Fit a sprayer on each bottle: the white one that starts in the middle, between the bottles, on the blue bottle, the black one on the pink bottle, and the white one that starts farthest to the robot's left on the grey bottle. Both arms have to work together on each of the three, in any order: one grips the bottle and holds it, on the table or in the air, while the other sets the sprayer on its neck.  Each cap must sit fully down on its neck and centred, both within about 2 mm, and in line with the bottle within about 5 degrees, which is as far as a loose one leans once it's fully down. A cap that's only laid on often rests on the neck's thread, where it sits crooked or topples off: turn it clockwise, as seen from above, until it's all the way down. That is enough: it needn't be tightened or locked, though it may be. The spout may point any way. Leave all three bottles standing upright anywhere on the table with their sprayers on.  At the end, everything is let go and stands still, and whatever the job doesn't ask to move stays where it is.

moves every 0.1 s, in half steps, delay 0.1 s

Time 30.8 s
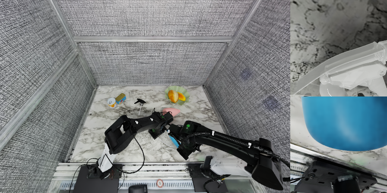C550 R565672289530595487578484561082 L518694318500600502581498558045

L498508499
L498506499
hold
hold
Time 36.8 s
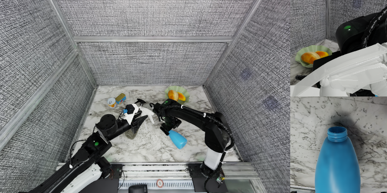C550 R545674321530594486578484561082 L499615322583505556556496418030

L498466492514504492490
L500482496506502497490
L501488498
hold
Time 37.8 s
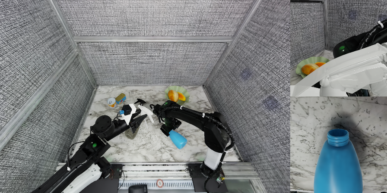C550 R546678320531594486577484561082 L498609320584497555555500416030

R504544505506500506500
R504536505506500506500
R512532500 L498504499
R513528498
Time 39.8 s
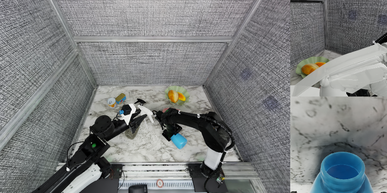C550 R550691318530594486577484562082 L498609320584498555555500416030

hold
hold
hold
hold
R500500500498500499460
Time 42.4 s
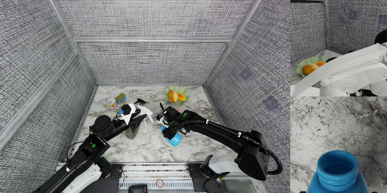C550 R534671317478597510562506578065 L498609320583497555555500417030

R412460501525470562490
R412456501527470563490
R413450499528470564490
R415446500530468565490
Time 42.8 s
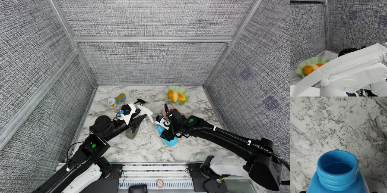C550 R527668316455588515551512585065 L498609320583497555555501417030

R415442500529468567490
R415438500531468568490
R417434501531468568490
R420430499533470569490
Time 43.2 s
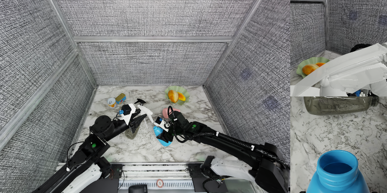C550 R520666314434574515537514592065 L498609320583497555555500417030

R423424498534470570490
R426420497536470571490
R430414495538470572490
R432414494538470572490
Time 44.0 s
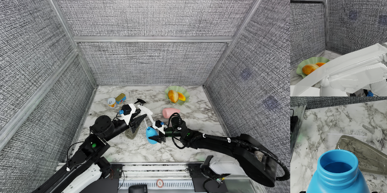C550 R505661313406532508510506599065 L498609320583497555555500417030

R474440485520484539490
R478458486515486531490
R484476484509486525490
R485484482508486523490
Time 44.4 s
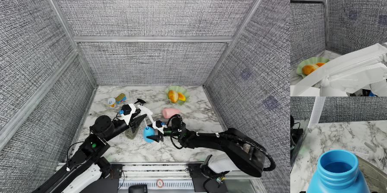C550 R502658313402519505505501600065 L498609320583497555555500417030

R485484482508486523490
R487480481507488520490
R492474482506490517490
R495472481507492516490
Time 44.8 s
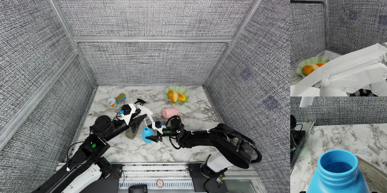C550 R500660313401515502503501600065 L498609320583497555555500417030

R496474482507492513490
R496478482505492512490
R496482482503492511490
R496482482503492511490
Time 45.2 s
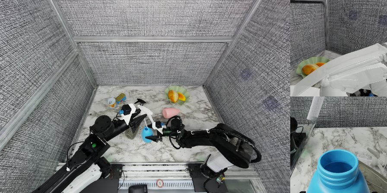C550 R500659313401513502502500600065 L498609320583497555555500417030

R497484485504494509490
R497486489505496507490
R498488495505498507490
R498492499
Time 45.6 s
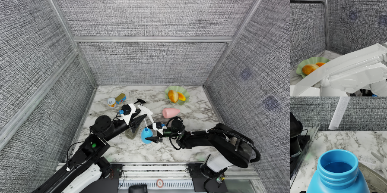C550 R500657311401510499499499600065 L498609320583497555555500417030

hold
hold
hold
hold
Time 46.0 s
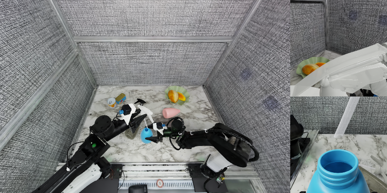C550 R500656311400508499499498600065 L498609320583497555555500417030

hold
L497506501503500499490
L495512502
L493520501505498496490
L493516501508496493490
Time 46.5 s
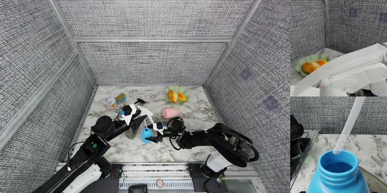C550 R500656311400508499499497600065 L498612321583499555555500417030

L497522494512494491490
L503526486513492489490
L509536480512494491490
L509536480509496491490
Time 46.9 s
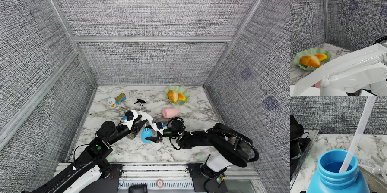C550 R500656311400508499499498600065 L499623319584500555555499416030

L505530487509496491490
L502522492509496491490
L500514496509496491490
L499504497508496493490
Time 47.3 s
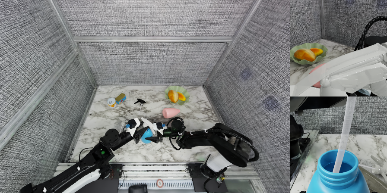C550 R500656311400508499499498600065 L501633315584500554554499416030

L500500500508496493490
L500500500506496494490
L500502500506496494490
L500500500505498496490
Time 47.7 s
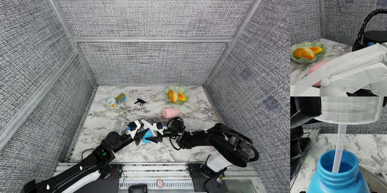C550 R500656311400508499499498600065 L502636314584500554554499416030

L499498502505498496490
L499498502505498496490
L500500500505498496490
L500496500505498496490
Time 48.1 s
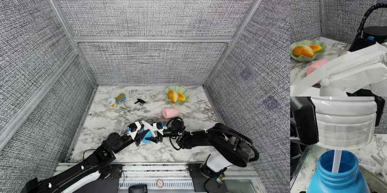C550 R500657311400508499499498600065 L502639314584500554554499416030

L499490502505498496490
L498484503506498494490
L498484503506498494490
L498486503505498496490
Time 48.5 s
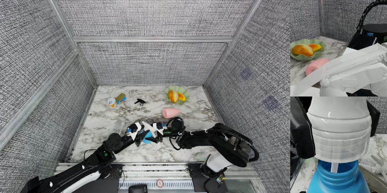C550 R500657311400508499499498600065 L502639313584500554554499416030

L498488503505498496490
L498488503505498496490
L498492503
L496496503
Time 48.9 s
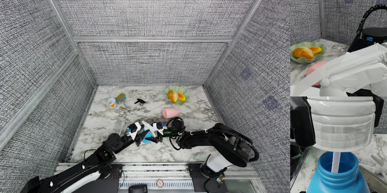C550 R500657311400508499499498600065 L502638314584497554554500416030

hold
hold
hold
L498508499503500499490
L497516498504500497490
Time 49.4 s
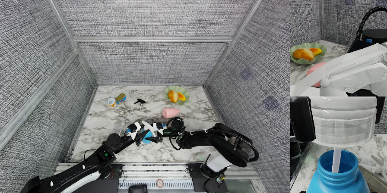C550 R500657311400508499499498600065 L502638314584497554554500416030

L497520498
L499518502
L499510502
L499506502
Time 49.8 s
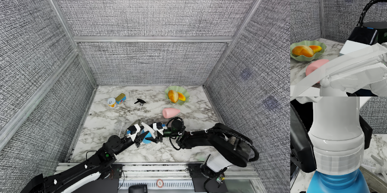C550 R500657311400508499499498600065 L502642313584497554554500416030

L504508493505506496490
L512512484504512497490
R501500494501488498490 L513514477504528500490
R502500488499478497490 L515508469504544500490
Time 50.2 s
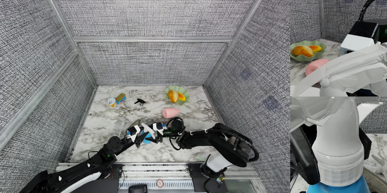C550 R500657310400509498498498600065 L502645313584495554554500416030

R500498491500478500490 L512504475503544502490
R498492495503480502490 L510502483502534501490
R497490498505486503490 L507498488502524501490
R498484503505490503490 L503496495502518501490
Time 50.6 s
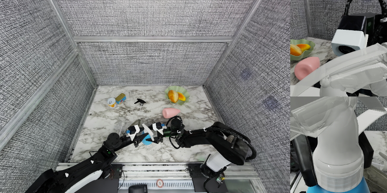C550 R500659309401511491491501600065 L502647312591497541541500409030

R496482507507490504490 L501498503502512501490
R497482510507492504490 L500500509499510502490
R497482510506494506490 L502500508499508502490
R498480508508494507490 L502498505
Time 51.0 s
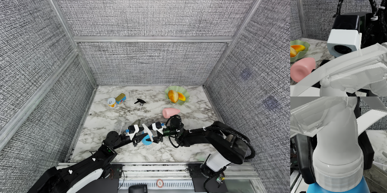C550 R500659310401511489489502599065 L502647312593497536536501407030

R497478505508494507490 L503496504
R497476505509496508490 L503496504
R497474505509496508490 L503498506
R497478505508498507490 L503500506
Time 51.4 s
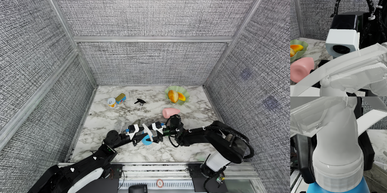C550 R500659310401511487487502599065 L502648313594497535535501406030

R498482503508498507490 L502500505
R500486500504498505490
R500490500 L502508501
R498492499 L500510500
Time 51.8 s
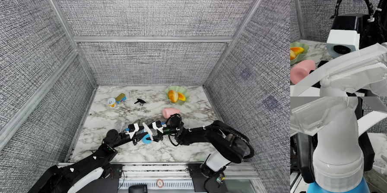C550 R500658311401510487487500599065 L502646313594496534534501406030

R498494499 L500510500
R499494502 L500508500
R499494502 L500510500
R499494502 L500508500
R497494501 L498510499
R499494502 L500510500
R499494502 L499508497
R499494502 L498508499
R500496500 L500508500
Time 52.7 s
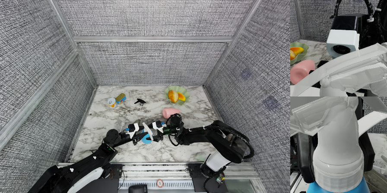C550 R500657311401510487486500599065 L502646313594496534534501406030

R499496502 L500510500
L500510500
L500510500
L500510500
L500510500
L500508500
L500508500
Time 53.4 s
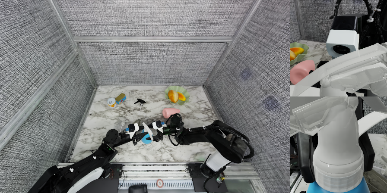C550 R500657311401509486486500599065 L502646313594496534534502406030

L500508500
R502500492502488501490 L502504488501516503490
R503502486501476498490 L505500475503532502490
R502500485500476500490 L505498475503530499490
R504498484502474501490 L505496471503540499490
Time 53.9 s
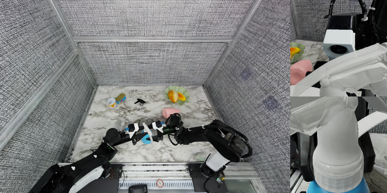C550 R500658310402510482482500598065 L502646313596496529529502404030

R504500484501472498490 L505496466503550499490
R503498490503476499490 L504494477502546501490
R503496495502480501490 L503492486500538500490
R501496494502484501490 L501494487499530502490
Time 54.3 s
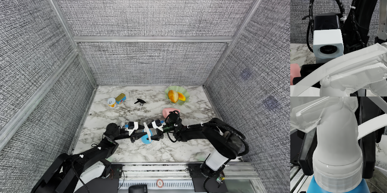C550 R500658310404510474474499597065 L503646313599497513513503401030

R500494496500486500490 L500500491497526501490
R498492499502488501490 L499496497497524501490
R499494497500488500490 L499498497497518501490
R500498496500490500490 L500498496497512501490
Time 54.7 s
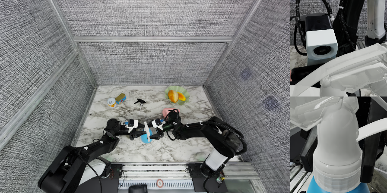C550 R500657311405509471470499596065 L503646313600497501501503400030

R500496491500492500490 L500502491497508501490
R500494491502492501490 L500500491497506501490
R500494491500492500490 L499500493
R499494493500494500490 L499500493
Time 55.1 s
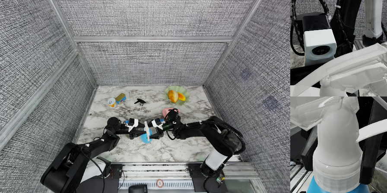C550 R500658311405509469469499595064 L503646313600498499499502400030

R499494493 L500502496
R500496496 L500502496
R499496497
R499496497
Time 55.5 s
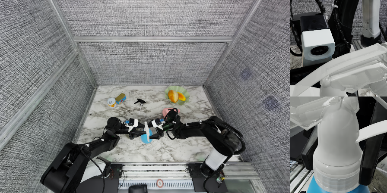C550 R500658311406509467467499594064 L503646313600498497497502400030

R498494499
R498494499
R500494500
R500494500
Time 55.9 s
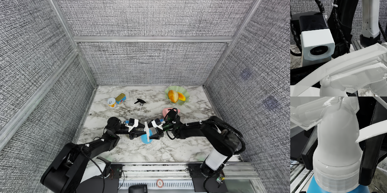C550 R500658311406509467467500594064 L503646313600498497497502400030

R500494500
R500494500
R500494500
R500494500 L500500500500500500521
R500496500 L500500500500500500521
R499496502 L500500500500500500519
R503512499 L502490505506498497500
R503526504492504493490 L501486503508498498500
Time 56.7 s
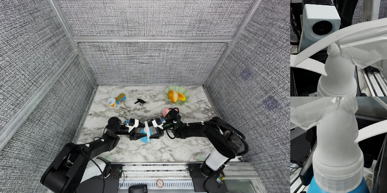C550 R500654310406507466465495594064 L503648312600500496496497400050

R503526504492504493490 L501486503506498497500
R503524504492504493490 L482488499506502497500
R503524502492502493490 L465488497504506497500
R502524501492502493490 L443500491505506498500
R503526499492500493490 L433508485509508500500
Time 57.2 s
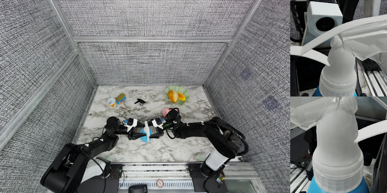C550 R500653311406507467466494594064 L500649313600500497497496400050

R476516489492508493490 L432484487514504508500
R451502482493518496490 L435454489519500515500
R429486472496524500490 L439430491521496521500
R426480465497522501490 L444436510509494521500
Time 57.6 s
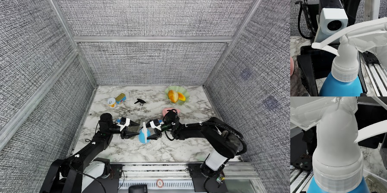C550 R495655308405508469469495595064 L491646315600503499499500400050

R431474468499522502490 L444436526501490519500
R434468470501520503490 L446420539501488519500
R446466481501518503490 L455420532504490514500
R443460484502518505490 L480418532503496506500
